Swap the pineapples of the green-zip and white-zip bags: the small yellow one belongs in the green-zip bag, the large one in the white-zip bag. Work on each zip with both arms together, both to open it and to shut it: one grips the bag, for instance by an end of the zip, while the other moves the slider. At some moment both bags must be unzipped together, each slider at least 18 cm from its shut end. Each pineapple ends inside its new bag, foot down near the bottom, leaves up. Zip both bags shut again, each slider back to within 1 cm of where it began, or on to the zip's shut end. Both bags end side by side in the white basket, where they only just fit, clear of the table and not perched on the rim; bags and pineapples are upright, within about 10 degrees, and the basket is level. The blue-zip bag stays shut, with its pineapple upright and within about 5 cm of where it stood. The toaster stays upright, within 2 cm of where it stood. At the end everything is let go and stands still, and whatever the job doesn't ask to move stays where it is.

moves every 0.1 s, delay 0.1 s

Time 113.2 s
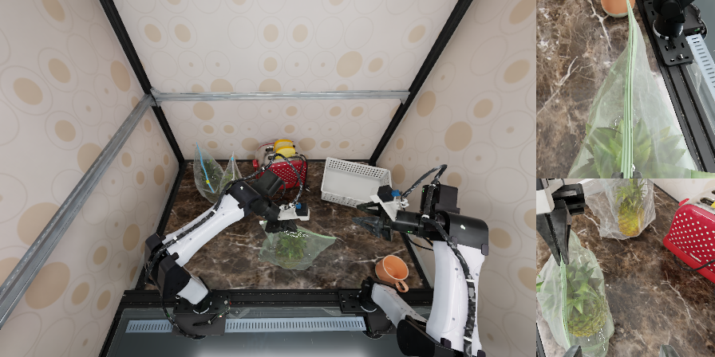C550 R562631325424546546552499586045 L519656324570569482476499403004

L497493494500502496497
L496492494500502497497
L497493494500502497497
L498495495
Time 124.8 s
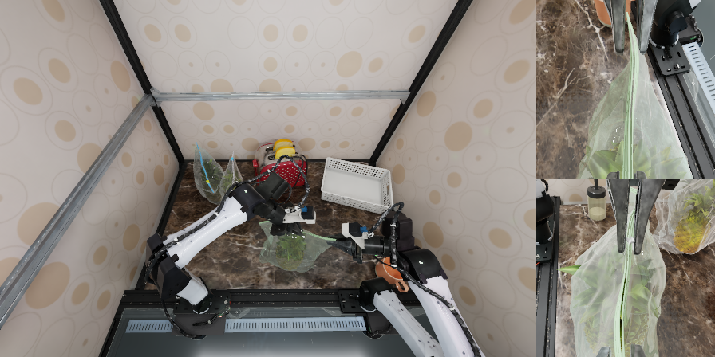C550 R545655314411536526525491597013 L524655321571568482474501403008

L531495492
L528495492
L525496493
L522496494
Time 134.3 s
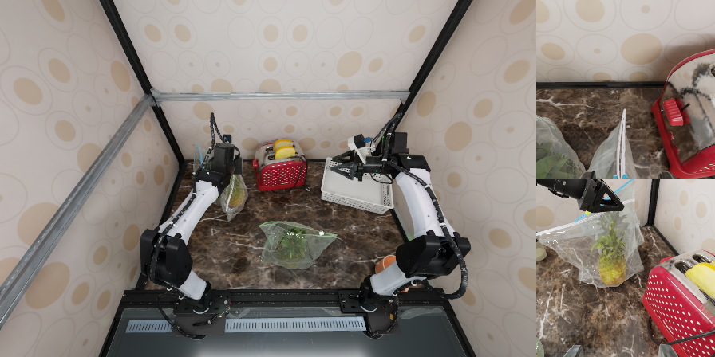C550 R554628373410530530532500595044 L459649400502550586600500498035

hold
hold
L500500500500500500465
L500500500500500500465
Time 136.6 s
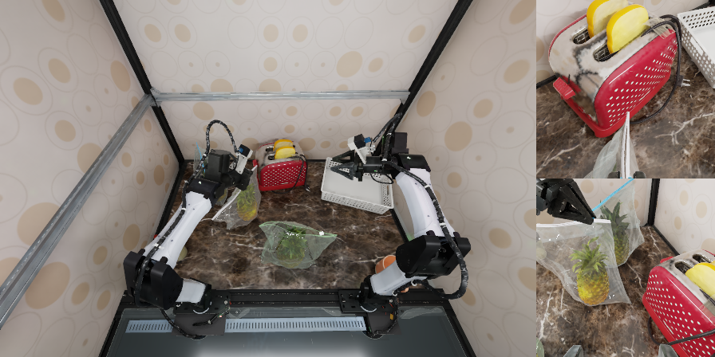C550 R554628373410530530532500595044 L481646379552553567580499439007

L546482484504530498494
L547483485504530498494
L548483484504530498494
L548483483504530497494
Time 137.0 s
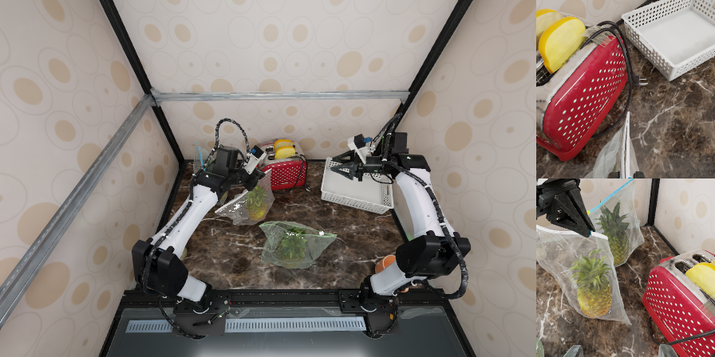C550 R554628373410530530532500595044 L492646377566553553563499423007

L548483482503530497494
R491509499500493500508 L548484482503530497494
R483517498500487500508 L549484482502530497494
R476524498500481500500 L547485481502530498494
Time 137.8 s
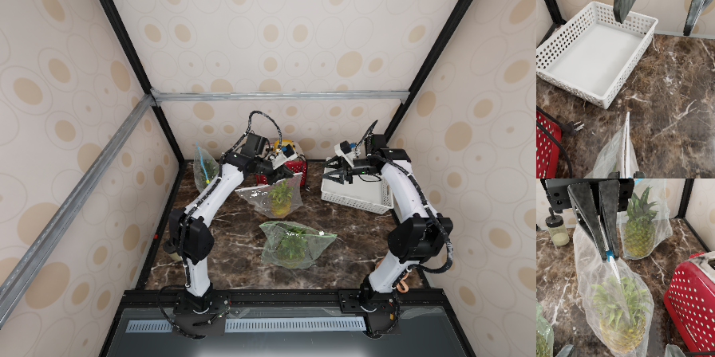C550 R547639373407533513514502599051 L520645374585552514515501401007

R484505493502486504500 L510495485500509497494
R485507493500488504500 L510494488500508497494
R489504494500491504500 L509492489500507497494
R492499495500494504500 L509495490500506497494
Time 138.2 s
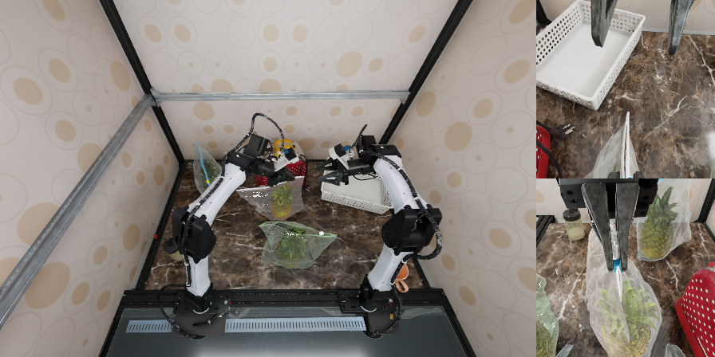C550 R543642373406533503503500600051 L521647372585552509510501401007

R495495496500496504500 L507497491500505497494
R495494498500497504500 L507498490500504497494
R496495499499498504500 L507500490500504497494
R496496499499498504500 L506500490500504497494
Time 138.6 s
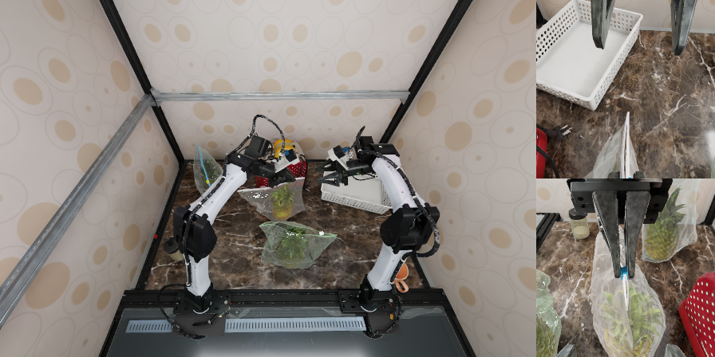C550 R543642372406533501500498600051 L522649373585552508509500400007

R496497499499498503500 L505496490500504497494
R497498499 L505492489500504497494
R499498499 L505490489500504498494
L504491489500503498494
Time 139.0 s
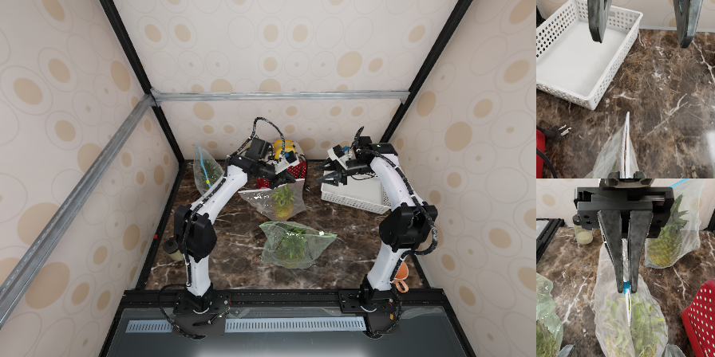C550 R541641372405530499498499600051 L522651373585551507508500400007

L504491489500503498494
L504491489500503498494
L504491489500503498494
L502492491500503498494
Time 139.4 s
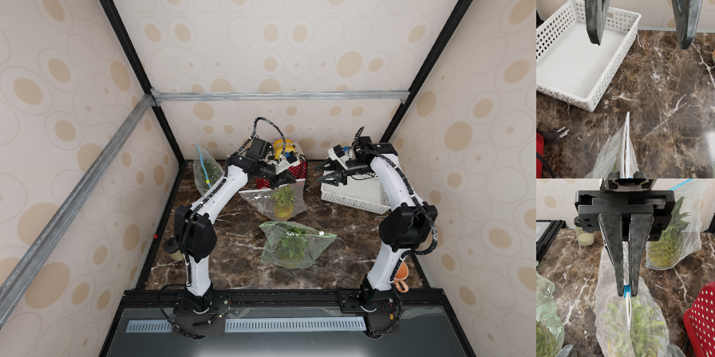C550 R541641371405530498498499600051 L523650372586551506507500400007

L500492493
L499494496
L498496497
L499499499
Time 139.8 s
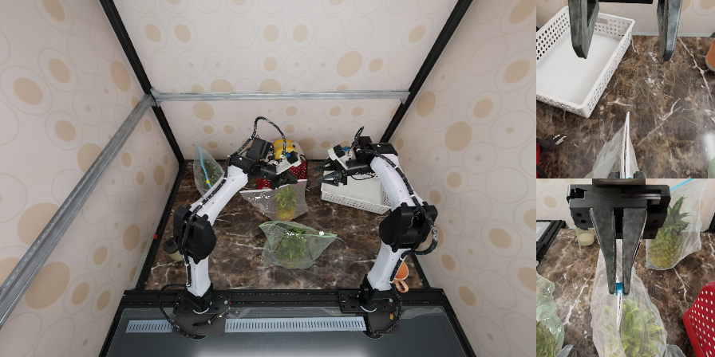C550 R541641371405530498498499600051 L523649371587550505505501400007

hold
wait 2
R491507500501495500500
R483512499503490500500
R484512498503491500500
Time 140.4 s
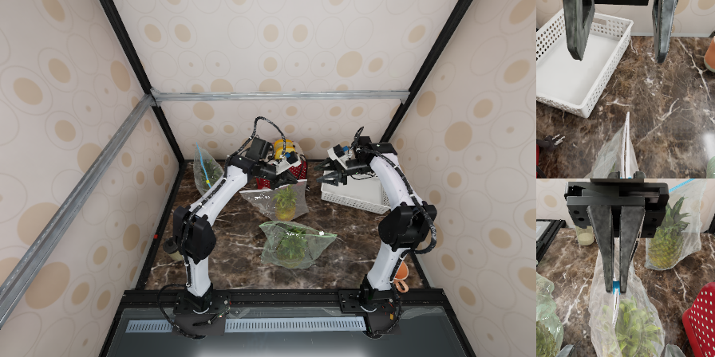C550 R541641372405530497496498600051 L523648370587549504505501400007

R483513494502491500500
R486509493503493500500
R486509494503493500500
R486509495502495500500
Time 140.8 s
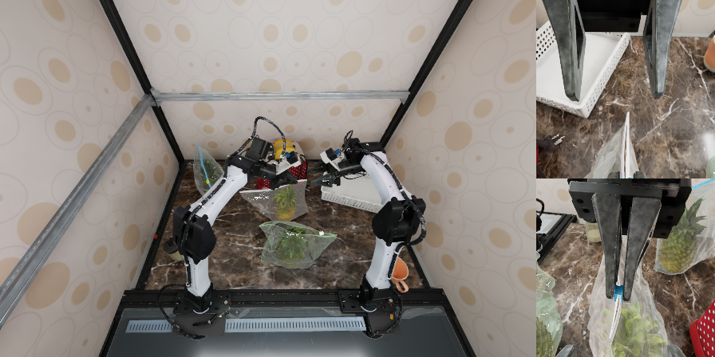C550 R536645371405530489487495599051 L523648370587549504505501400007

R488509496500497500500
R490507497
R491507498
R492504498
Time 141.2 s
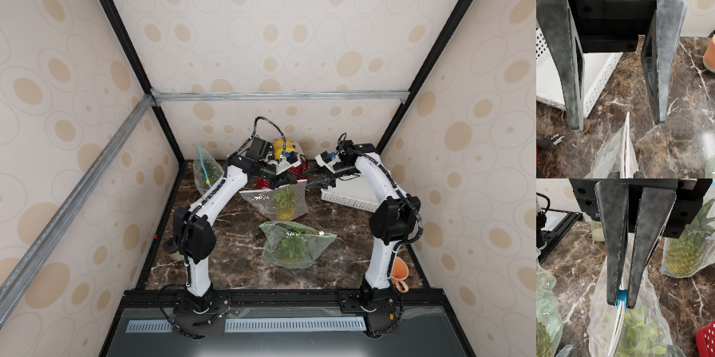C550 R532648371406530486484495599051 L523648370587550504505500400007

R492502497
R492500496
R494496495
R497493495
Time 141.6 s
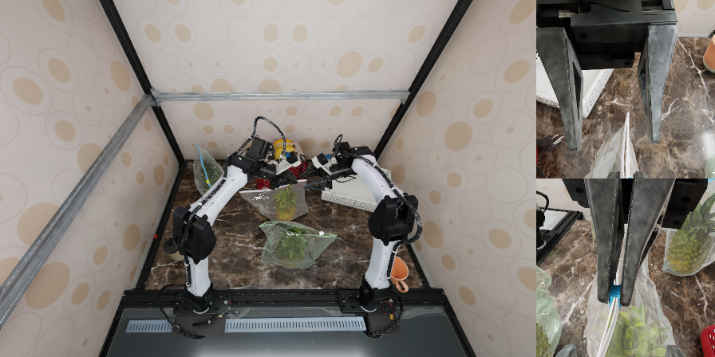C550 R530652371406530485484497599051 L523648370587550504505500400007

R498490494503500500500
R499490494503500500500
R499490493
R499490493
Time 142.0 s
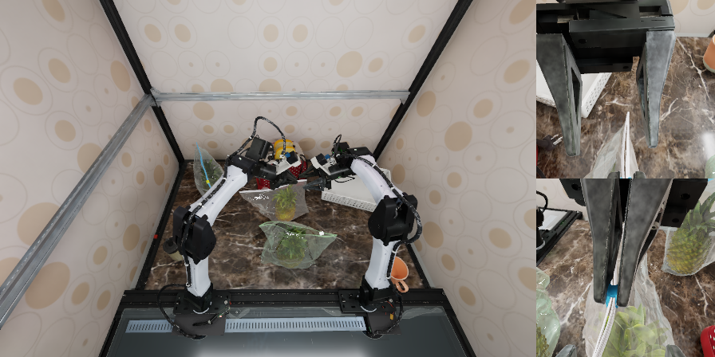C550 R530652372406530485484497599051 L523648370587550504505500400007

R499492494
R499496496
hold
R500504501
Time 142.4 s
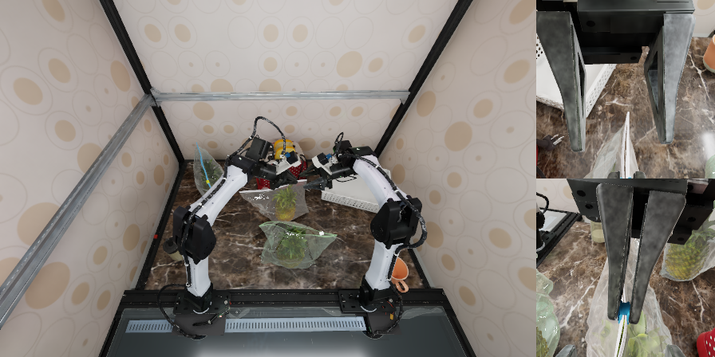C550 R529649370406530486484494598051 L523648370587550504505500400007

R500503501
R500503501
R500503501
R500503501
R500502501
R500502501
R500502501
R500502501
R500502501500500500460 L500500501500499500514
R500502501500500500460
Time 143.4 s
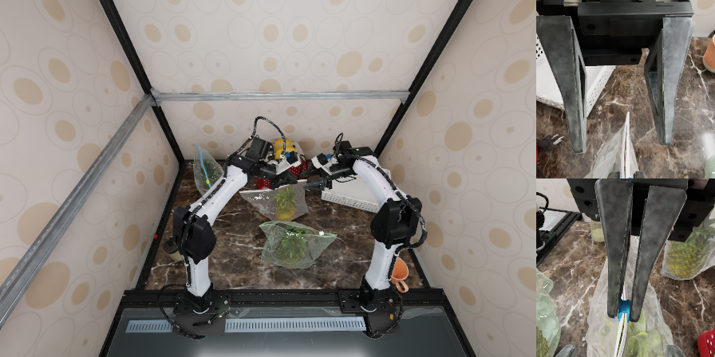C550 R529649370406530486484494598051 L523648370587550504505500400007

R500502501500500500474 L500500501500499500496
R500501501500500500495 L500501501500500500488
hold
hold
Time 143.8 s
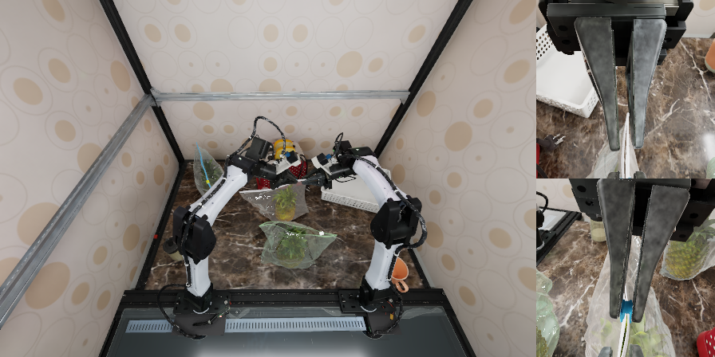C550 R529649370406530486484493598011 L523648370587549505505500400008

hold
R500502500499500500504
L492503498
L484505498
L471509495
L459513494500500501500
L464510494
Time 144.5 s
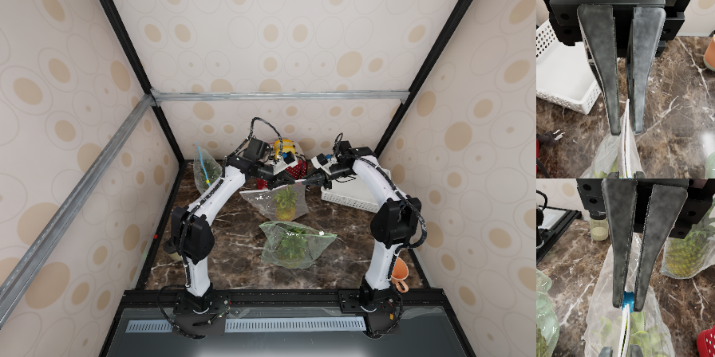C550 R529650370406531486484493598011 L519650370587549504505500400008

L462510493
L459511493
L462510493
L459510492501500501500
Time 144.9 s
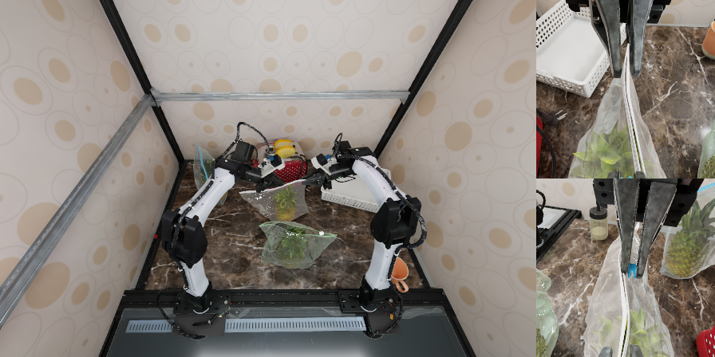C550 R529650370406531486483493598011 L509652370587549505506499400008

L457511492
L462510492501499501500
L460510491
L459510491
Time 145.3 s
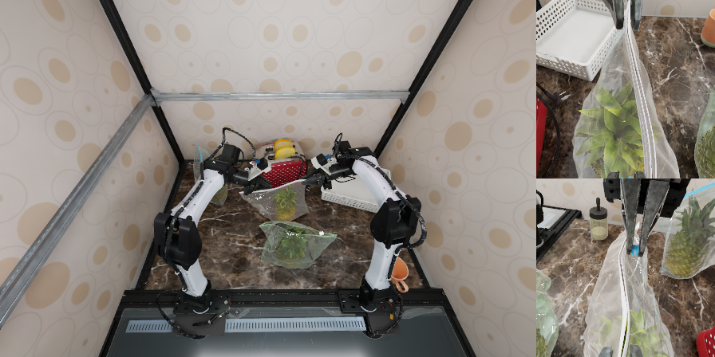C550 R529650370406531486483493598011 L498655369587549505507500400008

L462509491
L464509491500500502500
L468508491
L471508491
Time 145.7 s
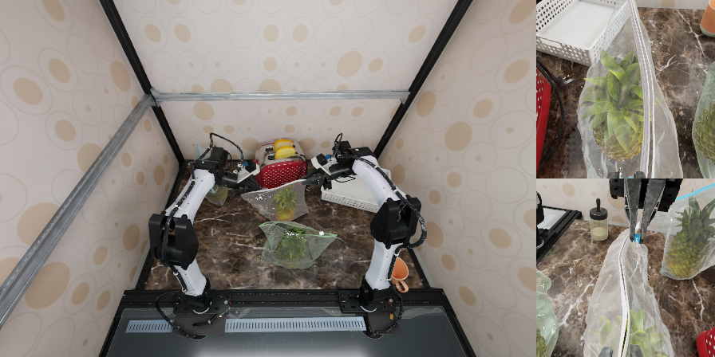C550 R529650370406531486483493598011 L489657368587549506507500400008

L475507492
L480507492500500501500
L483506493
L486506493
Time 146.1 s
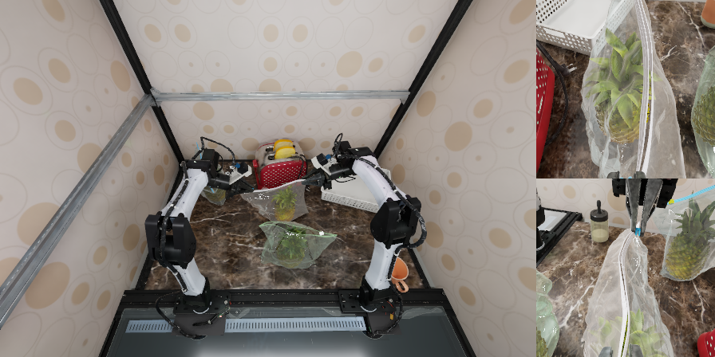C550 R529650370406530486483493598011 L481659368586550507508500400008

L487506493
L487506494
L487506494
L489506494
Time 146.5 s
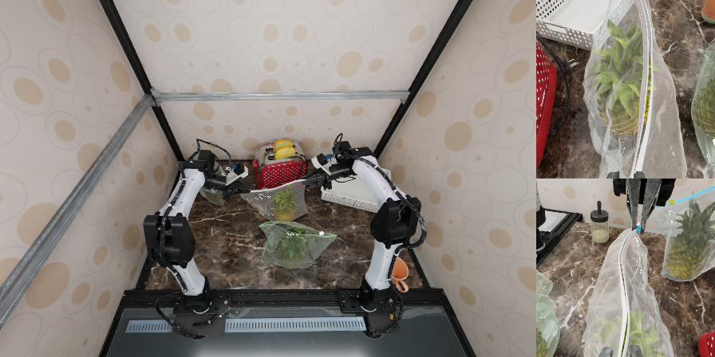C550 R529650370406530486483494598011 L478659367586550508508501400008

L492506495
L495505495
L497505495
L497505496
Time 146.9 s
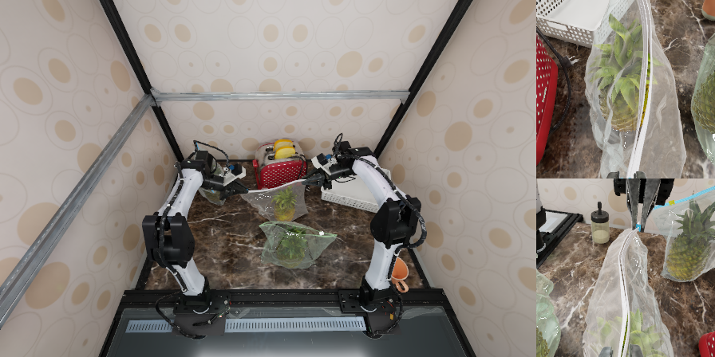C550 R529649370405529486483494598011 L476660367586551508508502400008

L497505496
L498505496
L499504496
L501503497
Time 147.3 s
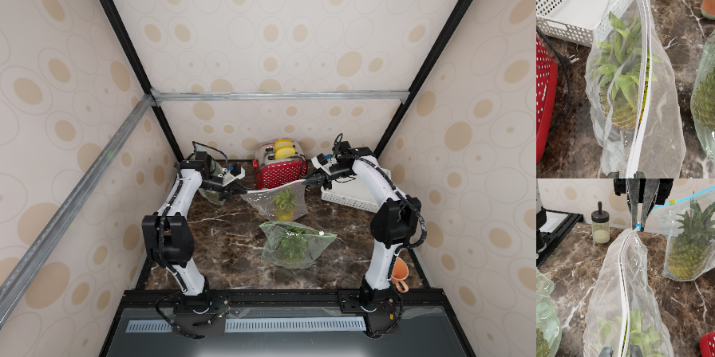C550 R529650370406530485483495598011 L475660367586550508508502400008

L501502498
L501501499
hold
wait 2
R500500502501500500540 L501500499499500500527
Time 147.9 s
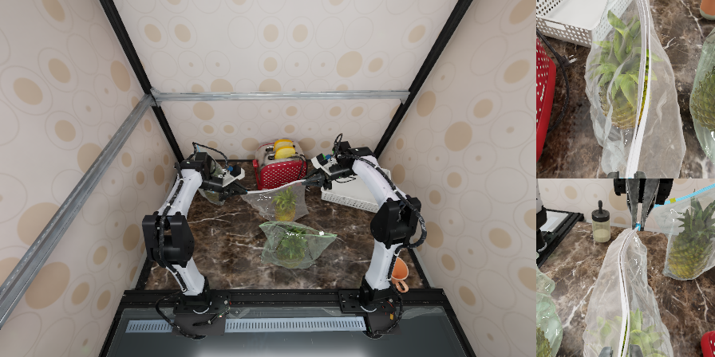C550 R529650370406530485483495598011 L475661366586550507508502400008

R500499502501500500540 L501500499499500500527
R500498501502500500525 L501500499499500500515
R499498501
R499498501
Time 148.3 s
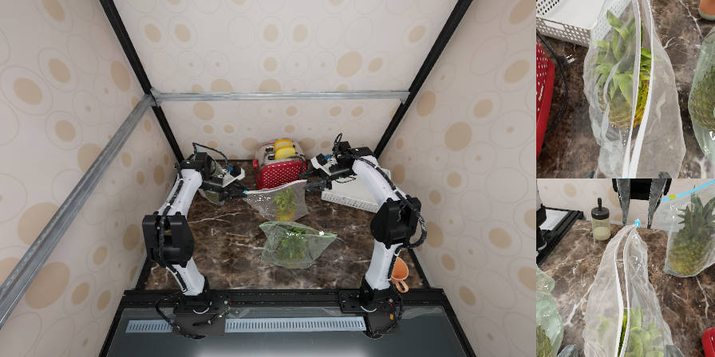C550 R529650370406531486484496599050 L475661366586550507507501400034

R500497501
R500497501
R516484504501506501500 L497478500499498500500
R532471507499512501500 L493455500500497500500
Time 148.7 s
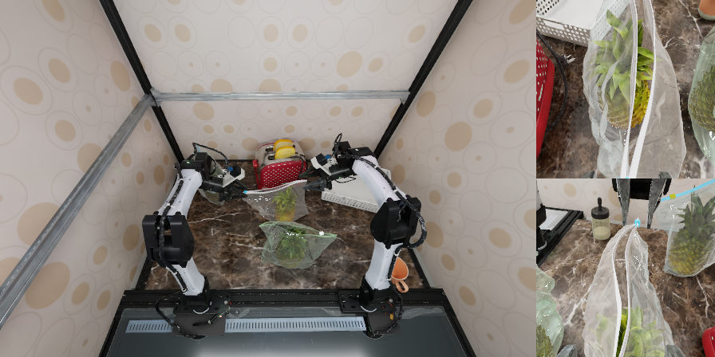C550 R529650370406531486484496599051 L475660366586550507507501400034

R540462501498516500500 L496447489500498498500
R539454491498517499500 L499451476500500497500
R521461471499512495500 L505474460496504496500
R506476460497508492500 L510482452498506495500
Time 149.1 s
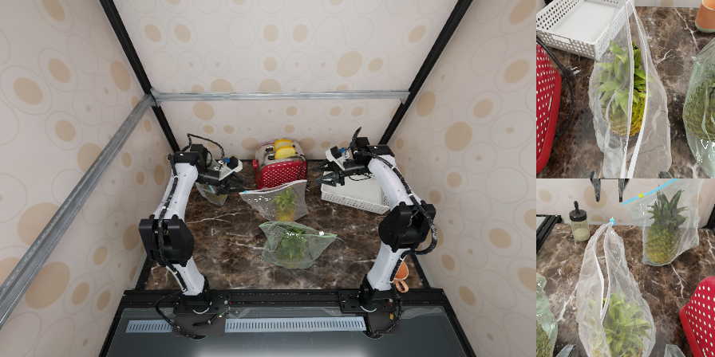C550 R541642372405532501500498600051 L474649364587549507508500400034

R498491458496506490500 L514487448501508494500
R497499473497504492500 L512489461502507496500
R496501474499504492500 L513490464504507495500
R495501470499504491500 L513493463504508495500
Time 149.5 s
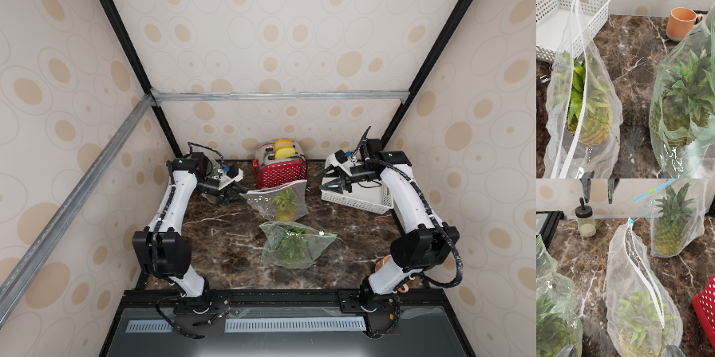C550 R542638360408539505505501600051 L477647351589546500502497400034

R494500461500504489500 L515495454503509494500
R496494471502503492500 L511491466505507495500
R497495471502504492500 L511490465505506494466
R496500470500505491500 L512493463504507494466
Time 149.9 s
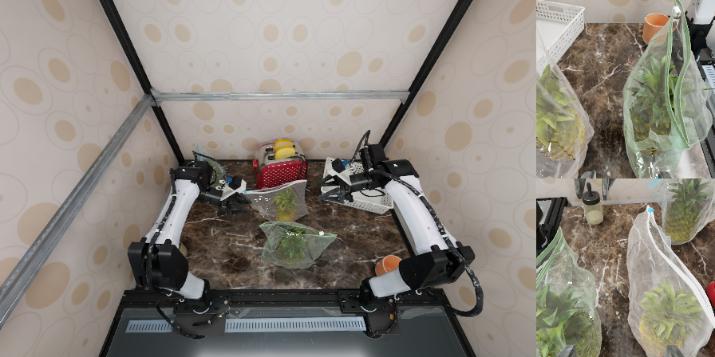C550 R540637349412547506508501600051 L481648340590543493494496400024

R494503463499505489500 L515495455503509494487
R497498473501504492500 L511493468505506495500
R499497473501505492500 L506492483505503496500
R498501471499506491500 L502492495505501497500
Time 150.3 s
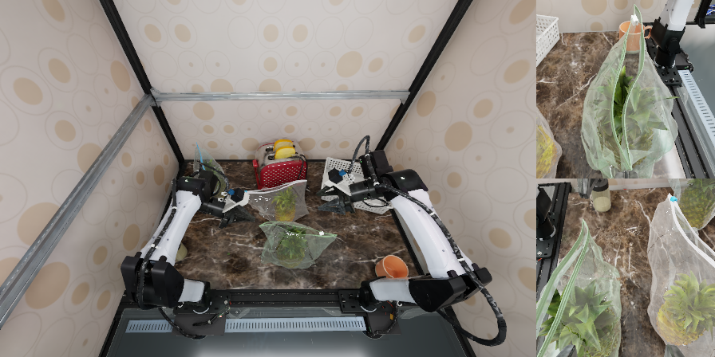C550 R538637339416554508510501600051 L485648329591539486487496401000

R496503465498506490500 L501494499503500497500
R499500473500505492500 L501495499503500498500
R501499479500506493460 L501495499503500498500
R501502484499506493460 L501496498
